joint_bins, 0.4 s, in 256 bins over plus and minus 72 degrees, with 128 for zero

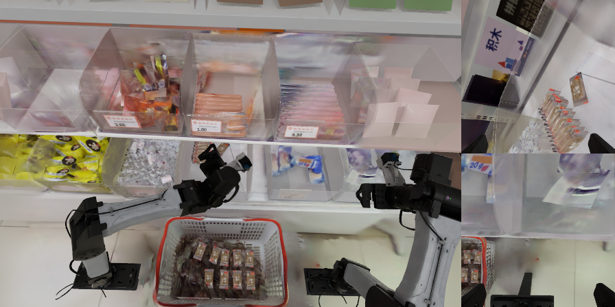R joints -20 64 90 -90 -9 -20, 200 -445 183, 45 0 -89, 2 -100 1, 95. L joints -64 107 89 -15 -58 34, 340 25 150, 96 -3 -28, -26 -44 -86, 88. Camera -104 -8 838, 55 -1 -83, 2 -100 2

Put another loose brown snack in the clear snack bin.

128 128 128 128 128 128 255 121 126 133 107 124 113 237
